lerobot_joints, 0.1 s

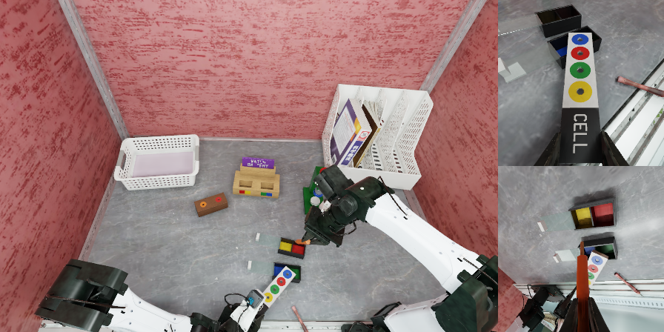R joints 32 83 73 -69 -22 60, 209 -103 173, -3 40 -92, -44 -83 -34, 12. L joints -104 73 19 -1 -42 -49, 54 36 47, 57 -57 -60, -68 -73 6, 38. Camera -128 71 884, 64 -2 -77, 0 -100 2
{"right_j1.pos": 31.9, "right_j2.pos": 82.5, "right_j3.pos": 73.2, "right_j4.pos": -69.4, "right_j5.pos": -21.7, "right_j6.pos": 59.5, "right_grip.pos": 13, "left_j1.pos": -104.0, "left_j2.pos": 72.8, "left_j3.pos": 18.5, "left_j4.pos": -1.0, "left_j5.pos": -42.4, "left_j6.pos": -48.5, "left_grip.pos": 40}

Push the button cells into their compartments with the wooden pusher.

{"right_j1.pos": 36.8, "right_j2.pos": 86.3, "right_j3.pos": 79.6, "right_j4.pos": -74.1, "right_j5.pos": -22.3, "right_j6.pos": 78.5, "right_grip.pos": 0, "left_j1.pos": -104.0, "left_j2.pos": 74.0, "left_j3.pos": 17.1, "left_j4.pos": -0.4, "left_j5.pos": -46.4, "left_j6.pos": -48.9, "left_grip.pos": 0}
